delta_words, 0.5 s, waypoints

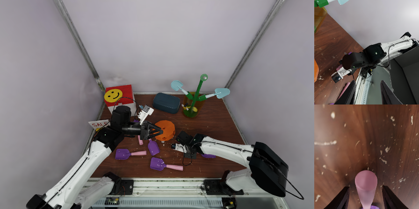R 207 773 246, 12 97 22, 17 -24 96, 49. L 5 487 246, 98 22 3, 18 -72 -67, 42. Camera 800, -1 77 64, 100 1 0

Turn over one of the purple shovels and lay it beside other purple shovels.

R down 4 away 1 tipnear 1 ccw 1 tipright 1 close 41 L close 1
